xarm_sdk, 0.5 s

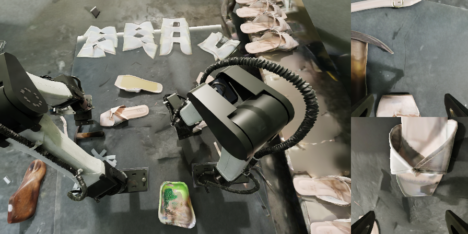R 225 -60 81, 15 2 -99, -95 -26 -15, 94. L 306 396 78, 5 32 -95, 99 13 9, 94. Camera 59 -1 745, 29 -6 -95, -7 -100 4
right.set_servo_cartesian([225.1, -60.2, 80.8, -171.2, -1.3, -75.2])
right.set_gripper_position(850)
left.set_servo_cartesian([306.1, 395.5, 78.4, 174.3, -17.8, 99.4])
left.set_gripper_position(850)

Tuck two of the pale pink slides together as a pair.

left.set_servo_cartesian([294.4, 335.5, 80.6, 173.2, -16.4, 102.3])
